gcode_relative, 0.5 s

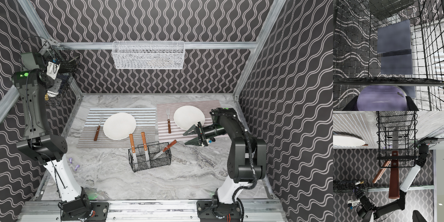R 266 -159 196, -10 92 -39, -99 -10 1, 43. L 487 488 346, 62 40 -68, 0 -86 -51, 49. Camera -116 -58 888, 62 -1 -78, -1 -100 0

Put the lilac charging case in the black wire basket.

T1 G91 G1 X0.3 Y0.1 Z0.3 A0.1 B0.0 C0.2 S42.3
T2 G91 G1 X0.0 Y0.0 Z0.0 A0.0 B0.0 C0.0 S43.9
